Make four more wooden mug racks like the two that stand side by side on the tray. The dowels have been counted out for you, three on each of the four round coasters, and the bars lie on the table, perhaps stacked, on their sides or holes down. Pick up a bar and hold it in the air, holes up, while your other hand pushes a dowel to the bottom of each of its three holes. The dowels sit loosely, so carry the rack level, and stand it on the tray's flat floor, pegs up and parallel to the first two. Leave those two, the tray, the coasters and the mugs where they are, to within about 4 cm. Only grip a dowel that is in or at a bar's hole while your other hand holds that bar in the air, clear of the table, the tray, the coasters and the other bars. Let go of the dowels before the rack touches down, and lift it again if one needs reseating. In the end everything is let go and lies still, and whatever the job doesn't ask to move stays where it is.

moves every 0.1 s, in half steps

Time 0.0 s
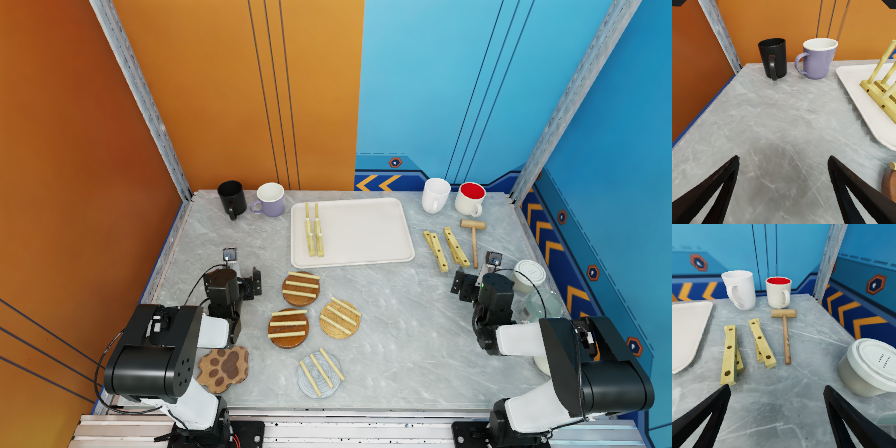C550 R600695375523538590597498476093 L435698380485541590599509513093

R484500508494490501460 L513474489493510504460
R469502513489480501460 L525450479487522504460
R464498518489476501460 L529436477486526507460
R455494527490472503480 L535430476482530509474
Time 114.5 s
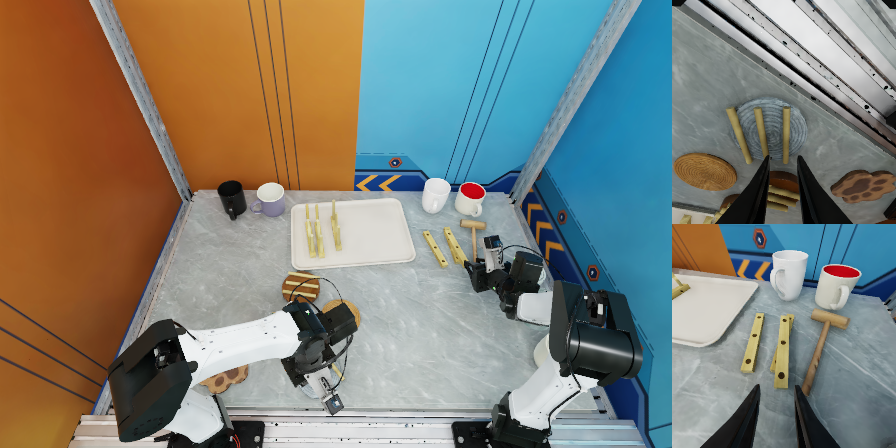C550 R600699387475548584596501528034 L489703312499600500416499445028

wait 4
R501504497
R499504498
R499504498
R499504498
R499504498
R499504498
R499504498
R499504498
hold
R496514511497502499500 L497520499
R493522521496504497500 L496534500501500502500
R496526524494504496500 L495540498
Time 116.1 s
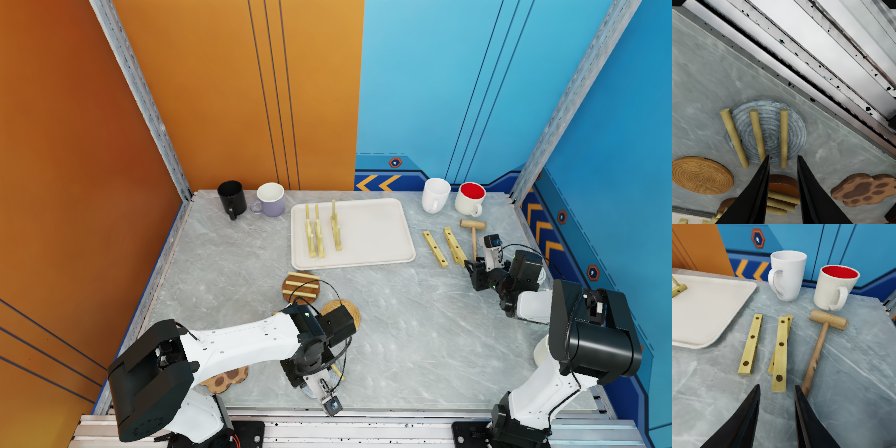C550 R600700389476549584596500527034 L488705311499600500416499445028

R493532521494504496500 L500540500
R496530518495504498500 L503538505
R497530513495504498500 L503536505
R497528513 L503532505504500503500
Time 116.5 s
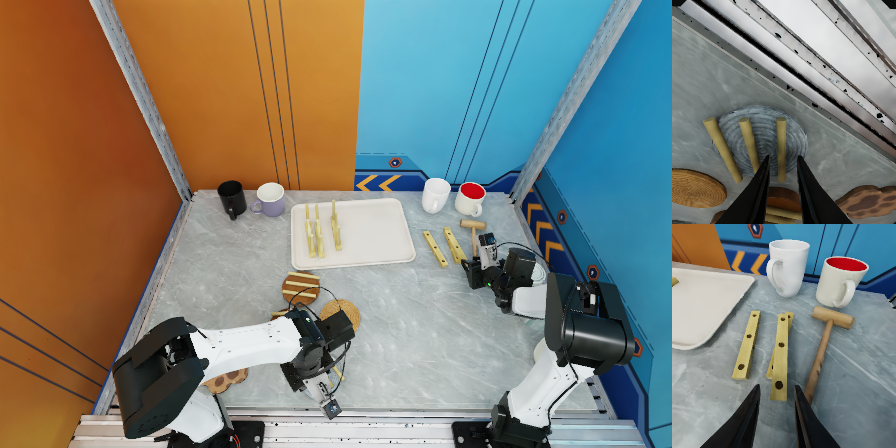C550 R599703391477551583596499527034 L488710311499600500416499445028

R497522513 L502526504
R496522513 L500520504
R496522513 L499514503
R496524513 L497512504
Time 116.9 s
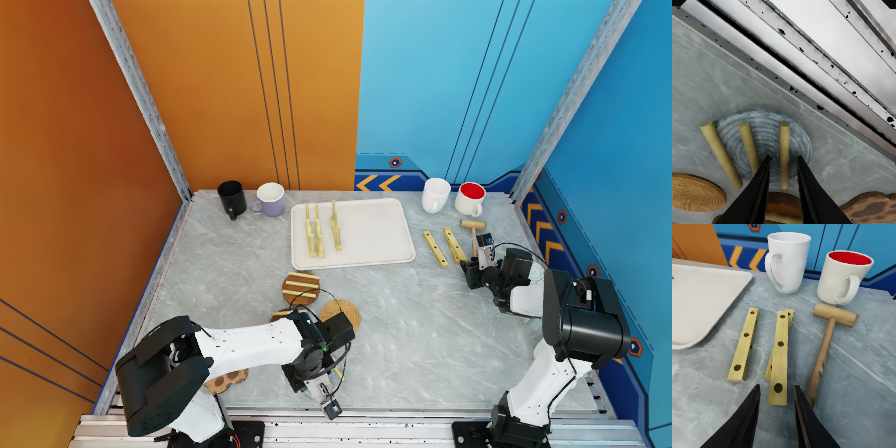C550 R599705392478552582596499527034 L488711311500600501416500445028

R495522512 L496510502
R496516511 L496510500
R496510509 L494510501
R497508508 L496510500
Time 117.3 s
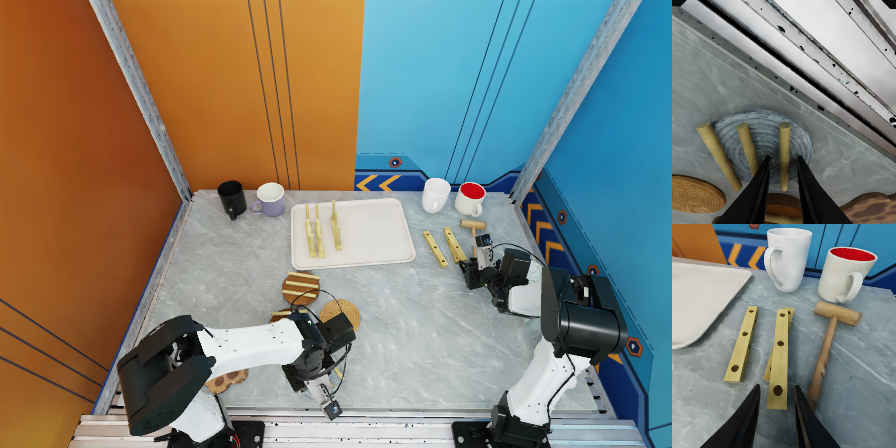C550 R599706392478552582596499526034 L488712311499600501416500445028

R496510506 L496506502
R496512506 L498504501
R497510504 L498506501
R499506503 L498504501
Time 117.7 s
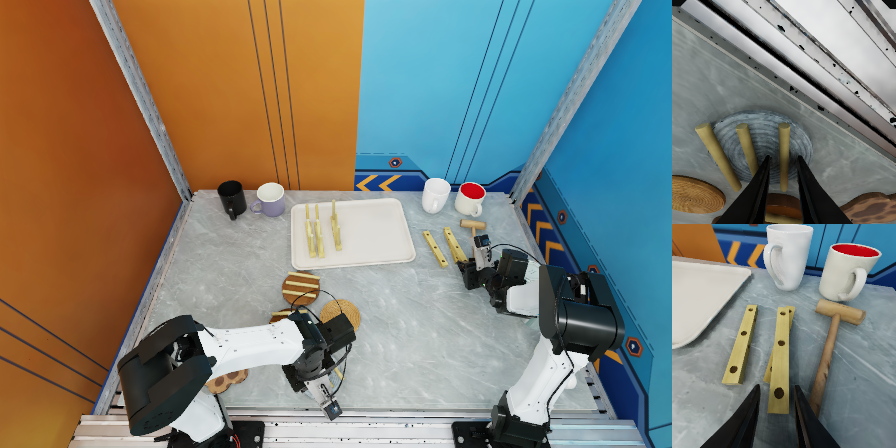C550 R599708393478552582597499526034 L488712311499600501416499445028

L498504501
L498504501
L498504501
L498504501
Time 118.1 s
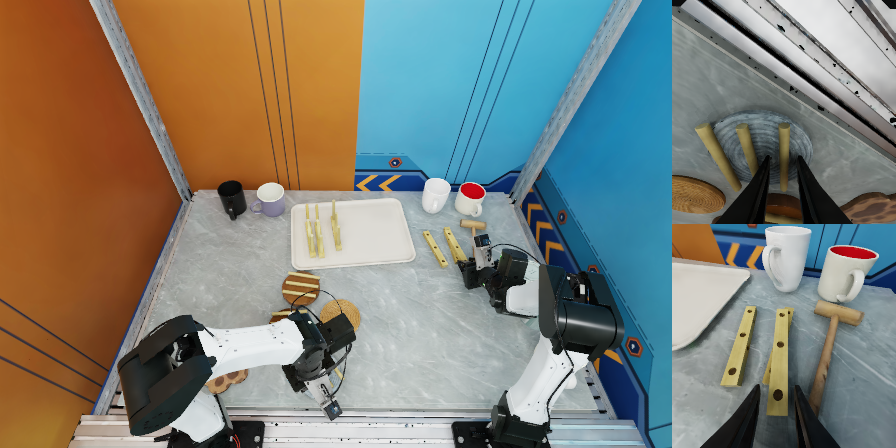C550 R599707393479552583597499525034 L488712311499600501416499445028

L498504501
R499500498500500500466 L498504501498500501472
R499500498500500500466 L498504501498500501472
R499500498500500500484 L492504497497500504489
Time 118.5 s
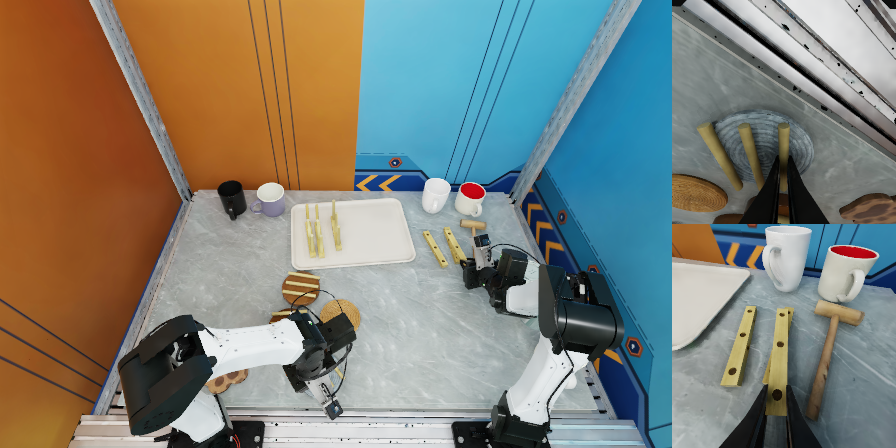C550 R599707393479552583597499525018 L489712312499600502416500445008

R499500498500500500484 L494504496497500504494
R501500497500502500484 L494504496497500504494
L494504496497500504494
L494504496
L494504496
